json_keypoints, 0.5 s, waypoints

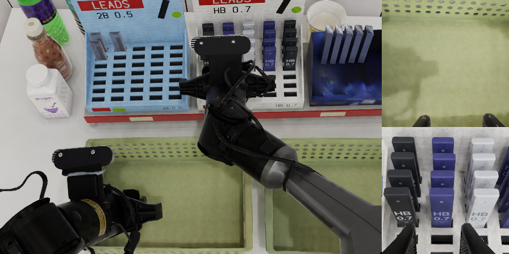R 461 56 168, 81 6 -59, 8 -100 1, 25. L 210 178 186, 45 -16 -88, 5 -98 20, 30. Camera -3 -3 879, 44 14 -89, 10 -99 -10
{"right": {"points": [364.0, 48.9, 238.0, 459.2, 78.8, 167.6, 462.8, 33.9, 167.9]}, "left": {"points": [156.0, 197.3, 291.8, 211.2, 154.0, 191.3, 208.6, 203.0, 181.2]}}

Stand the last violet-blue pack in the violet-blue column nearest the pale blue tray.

{"right": {"points": [292.7, 24.2, 293.1, 388.1, 53.4, 222.9, 391.4, 8.9, 223.0]}, "left": {"points": [155.8, 197.5, 291.9, 211.2, 153.8, 191.6, 208.5, 203.2, 181.3]}}
